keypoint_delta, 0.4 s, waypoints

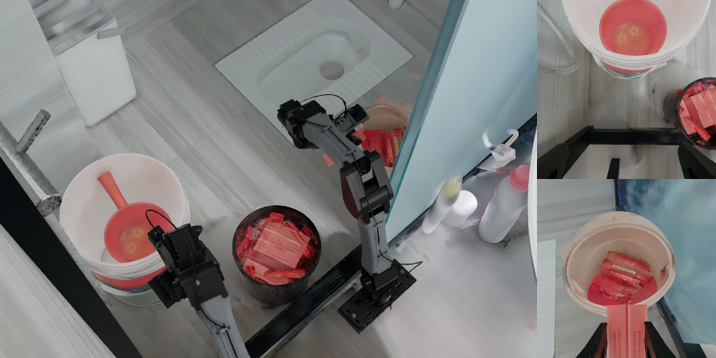R 223 1500 910, 76 56 33, 41 -1 -91, 32. L -192 1367 493, -33 87 36, 75 0 67, 92. Camera 1874, 0 89 47, 100 0 0

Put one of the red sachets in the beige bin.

R589544564544451471524452487 L500500500
